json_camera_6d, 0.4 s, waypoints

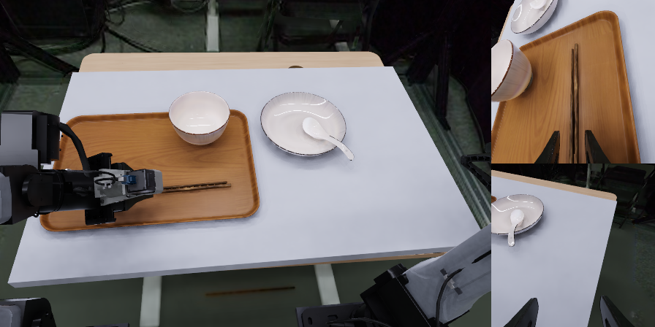R 392 -15 576, -42 -30 85, 88 -34 31, 60. L -169 42 580, 62 4 78, 11 98 -13, 26. Camera 550, 5 -59 -80
{"right": {"position": [0.392, -0.015, 0.576], "rotation": [-0.198, -0.889, -0.413, 0.885, -0.344, 0.314], "gripper": 0.060}, "left": {"position": [-0.169, 0.042, 0.580], "rotation": [0.775, -0.170, -0.609, 0.110, 0.985, -0.135], "gripper": 0.026}}

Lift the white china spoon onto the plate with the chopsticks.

{"right": {"position": [0.392, -0.015, 0.576], "rotation": [-0.196, -0.888, -0.416, 0.885, -0.343, 0.315], "gripper": 0.059}, "left": {"position": [-0.188, -0.011, 0.503], "rotation": [0.774, -0.115, -0.623, 0.095, 0.993, -0.065], "gripper": 0.026}}
